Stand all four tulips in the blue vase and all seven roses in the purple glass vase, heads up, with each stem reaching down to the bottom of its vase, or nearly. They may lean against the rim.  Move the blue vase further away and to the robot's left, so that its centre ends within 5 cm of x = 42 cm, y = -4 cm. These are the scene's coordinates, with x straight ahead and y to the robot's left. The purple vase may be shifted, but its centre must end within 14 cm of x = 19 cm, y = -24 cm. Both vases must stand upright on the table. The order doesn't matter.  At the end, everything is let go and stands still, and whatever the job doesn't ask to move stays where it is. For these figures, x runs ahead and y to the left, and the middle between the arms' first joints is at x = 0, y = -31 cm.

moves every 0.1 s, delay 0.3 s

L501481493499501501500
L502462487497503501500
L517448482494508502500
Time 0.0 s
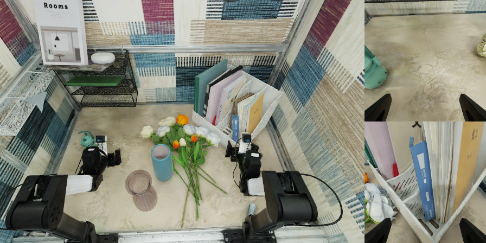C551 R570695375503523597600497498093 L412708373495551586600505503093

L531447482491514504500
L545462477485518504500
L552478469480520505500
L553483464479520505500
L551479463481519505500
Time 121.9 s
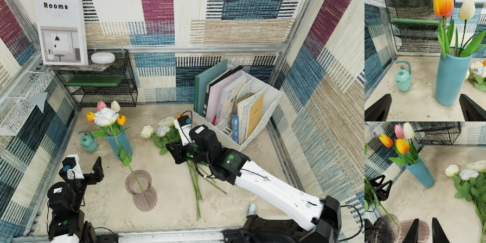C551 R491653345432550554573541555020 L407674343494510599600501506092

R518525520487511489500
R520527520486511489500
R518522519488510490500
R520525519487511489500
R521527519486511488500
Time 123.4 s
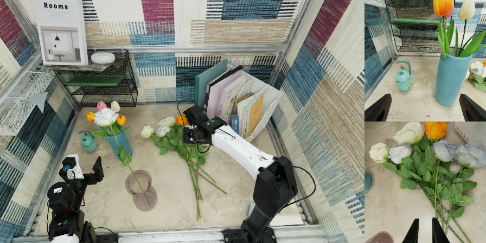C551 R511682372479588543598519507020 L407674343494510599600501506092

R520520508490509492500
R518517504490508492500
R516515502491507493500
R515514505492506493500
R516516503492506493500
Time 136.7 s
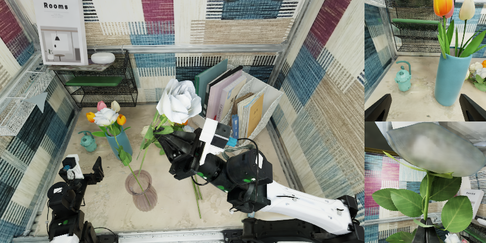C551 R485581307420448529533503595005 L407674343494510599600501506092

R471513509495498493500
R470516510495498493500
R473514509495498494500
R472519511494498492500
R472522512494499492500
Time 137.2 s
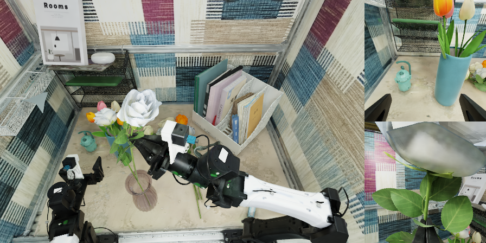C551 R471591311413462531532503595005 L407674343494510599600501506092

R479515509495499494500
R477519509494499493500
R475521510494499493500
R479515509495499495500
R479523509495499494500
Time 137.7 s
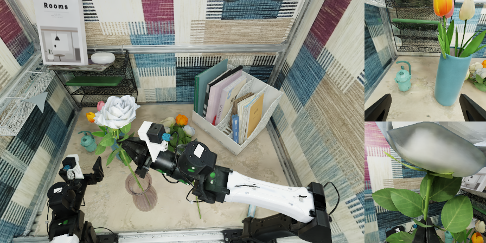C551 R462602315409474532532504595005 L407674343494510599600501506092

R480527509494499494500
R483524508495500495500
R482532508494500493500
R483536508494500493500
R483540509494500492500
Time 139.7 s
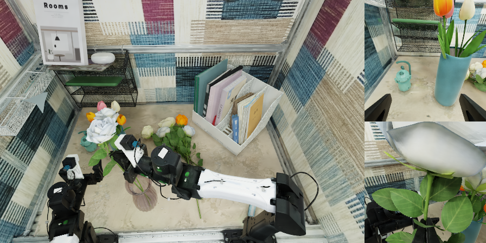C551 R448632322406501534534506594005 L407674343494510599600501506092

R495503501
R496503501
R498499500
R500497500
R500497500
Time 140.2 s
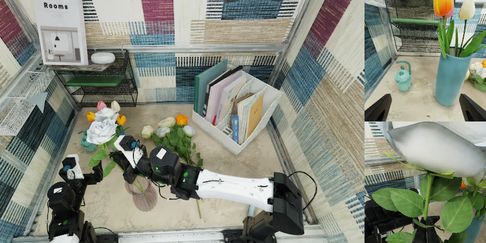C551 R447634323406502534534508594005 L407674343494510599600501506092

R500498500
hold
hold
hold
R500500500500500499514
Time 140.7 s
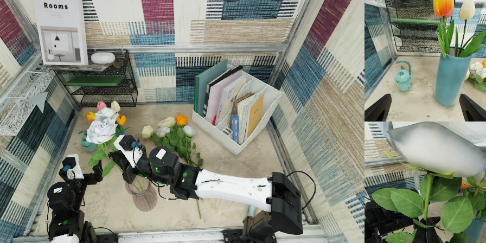C551 R447633323406500534534508594005 L407674343494510599600501506092

R500500500500500499511
R500500500500500499507
hold
hold
hold
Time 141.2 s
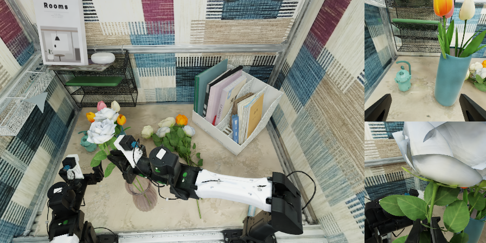C551 R447633323406500534534508594016 L407674343494510599600501506092

hold
hold
R514498495
R528497489
R542497485
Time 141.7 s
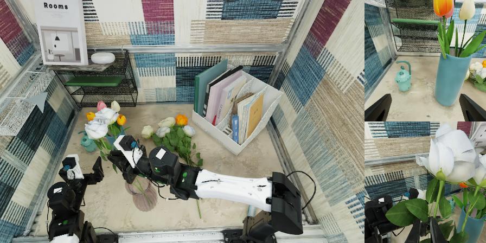C551 R447634323406502534534508594016 L407674343494510599600501506092

R536495487
R536496487
R536503486
R541511484
R532510494493504494500
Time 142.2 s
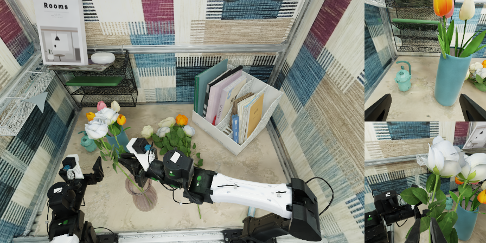C551 R459631319406499534534508594016 L407674343494510599600501506092

R522512504488507490500
R514523519483511485500
R513530529481514483500
R515535537481516482500
R516540539481516482500
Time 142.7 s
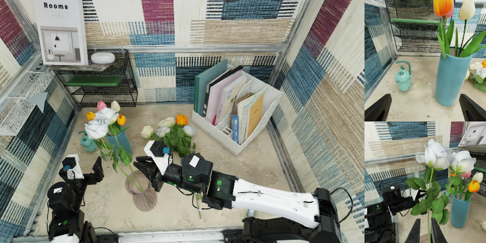C551 R469632317407508537538513592016 L407674343494510599600501506092

R513535528486512486500
R515532526486511487500
R515529527486511488500
R513522526489510490500
R514525527488511490500
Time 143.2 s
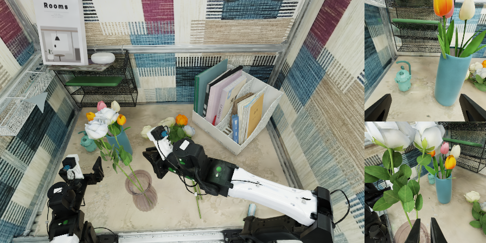C551 R473642330419533548556520580016 L407674343494510599600501506092

R515529527487511489500
R514525526488510490500
R515526527488511490500
R516527526487511489500
R515524524488510490500
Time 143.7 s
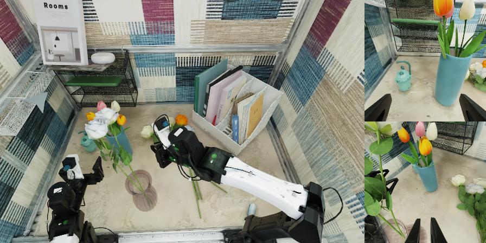C551 R478650343432550554570522568016 L407674343494510599600501506092

R516527526488511490500
R518530526487511490500
R517528524488510490500
R518529525488511490500
R518529525487511490500
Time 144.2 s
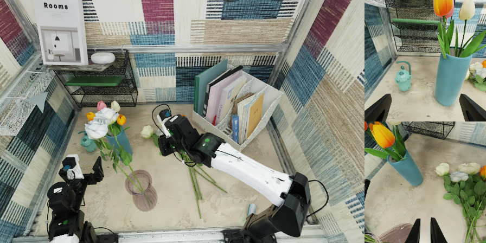C551 R483658354446564555581522554016 L407674343494510599600501506092

R518527524488511490500
R520529526488511490500
R522532525487512489500
R521531524488511490500
R523532525488512489500
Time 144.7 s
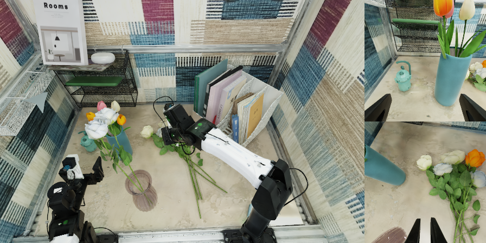C551 R488666366461577551590519540016 L407674343494510599600501506092

R524533524487512489500
R525532525488513489500
R527534524488513489500
R528536522487513488500
R527535521488512489500
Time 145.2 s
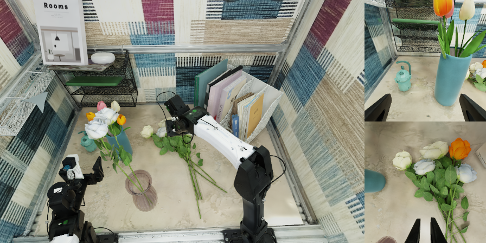C551 R494676379476586545596514524016 L407674343494510599600501506092

R522528513490510491500
R522526508491508491500
R519522506492507492500
R517520507493507493500
R518521506493507493500
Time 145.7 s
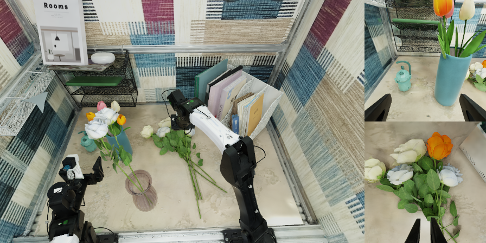C551 R501686389490592537599507510016 L407674343494510599600501506092

R517520503494506493500
R515518501494505494500
R513515501495504494500
R512514502496504495500
R512515502496504495500
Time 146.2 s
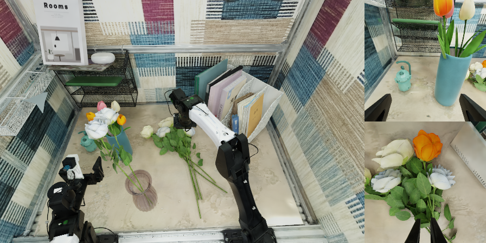C551 R505690393495594533600504504016 L407674343494510599600501506092

R512516501495504494500
R511514500496504495500
R509512498496503495500
R509511495496502495500
R508510495496502495500
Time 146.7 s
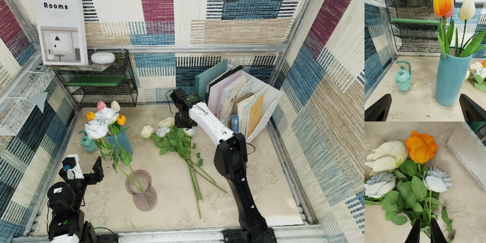C551 R506692396497595532600503501016 L407674343494510599600501506092

R508510496496502496500
R508510496497502496500
R507509497497501496500
R505507497498501497500
R503507497
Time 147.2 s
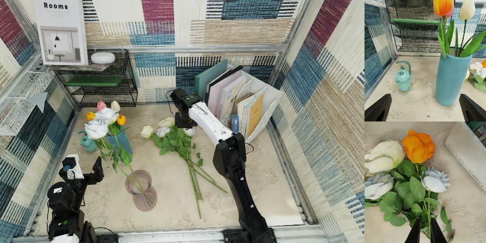C551 R507693395499595531600501500016 L407674343494510599600501506092

R502504499
R501502499
R501502499
R500502499
hold
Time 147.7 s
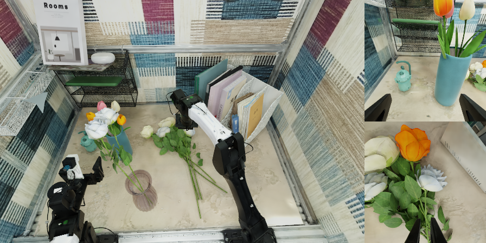C551 R508694395502596529600498499016 L407674343494510599600501506092

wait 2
R500515500
R500529501
R499534502501499501500
R495513508505499503500
R492503513508499505500
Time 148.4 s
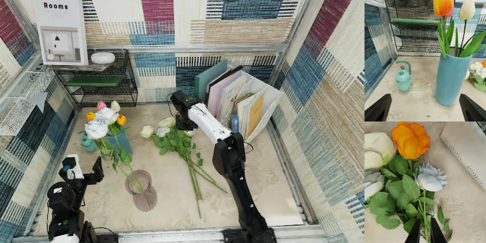C551 R509702393505597525600495499016 L407674343494510599600501506092

R492499514508499505500
R494502510507499504500
R494500509506498504500
R494498509506498504500
R494494509506499504500
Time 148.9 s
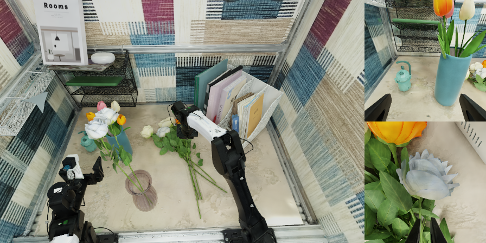C551 R510713393505597524600495499016 L407674343494510599600501506092

R494497509506499504500
R496498507505499503500
R496497506504498502500
R495495507504498503500
R495493507504498503500
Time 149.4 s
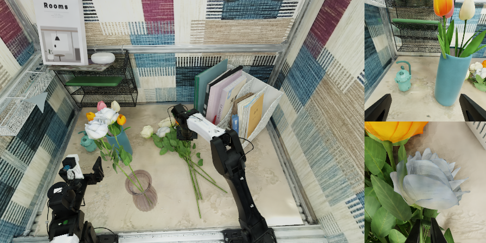C551 R510717393504597525600496499016 L407674343494510599600501506092

R496493506504499502500
R496492505503499502500
R496491505503499502500
R496491504503498502500
R496491504503498502500
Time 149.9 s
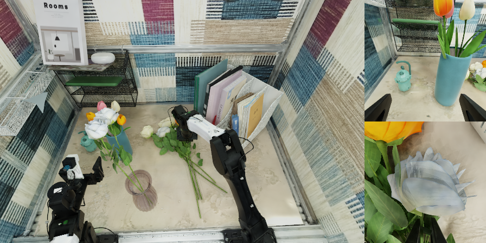C551 R509718394504596526600497499016 L407674343494510599600501506092

R497491504503499502500
R497492503
R498492502
R499493501
R499493500
R499493500
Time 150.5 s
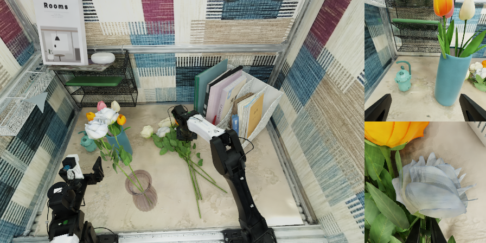C551 R509718395503596528600497499016 L407674343494510599600501506092

R499494501
R499496501
hold
hold
hold
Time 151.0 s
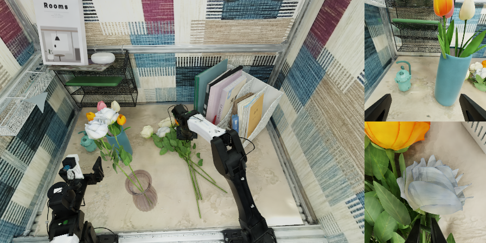C551 R509716395502596529600498499016 L407674343494510599600501506092

R500500500500500500495
R500500500500500500495
R500500500500500500495
R500500500500500500495
R500500500500500500495
R500500500500500500495
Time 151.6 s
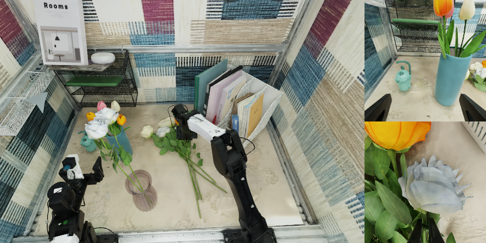C551 R509716395502596529600498500011 L407674343494510599600501506092

hold
hold
hold
R500500500500500500507
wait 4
R500477500
R500454500
R499442500500499504500
R500442497499499507500
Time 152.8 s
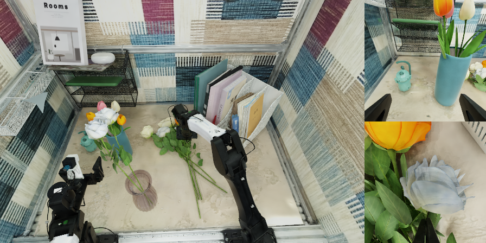C551 R509716394502596529600498500004 L407674343494510599600501506092

R503462476495498513500
R503478461492497517500
R501492464493497514500
R493483463499495516500
R488476460504495518500
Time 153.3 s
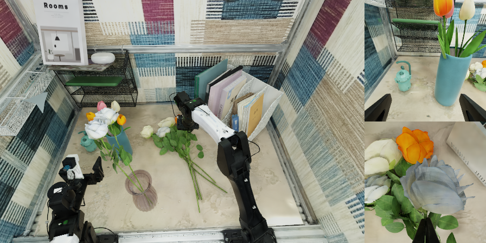C551 R509696391491595529600510500004 L407674343494510599600501506092

R489464451507494519500
R486447456512494520500
R482438464517494520500
R483441466517494518500
R487445466516494516500
